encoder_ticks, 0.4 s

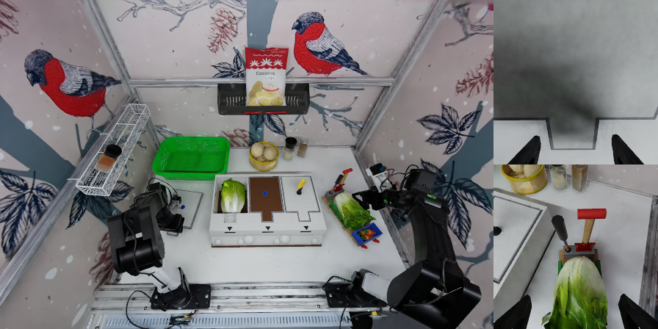R joints -30 69 61 -48 -33 -39, 303 -371 216, 66 25 -71, 34 -94 -1, 85. L joints 19 94 52 -48 1 29, 245 391 30, -1 -1 -100, -16 -99 1, 65. Camera -113 78 878, 65 -1 -76, -1 -100 0
1712,2837,2738,1502,1673,1604,85,2267,3123,2643,1498,2057,2373,65

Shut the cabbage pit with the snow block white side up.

1712,2837,2738,1502,1673,1604,85,2267,3141,2627,1539,2053,2373,64
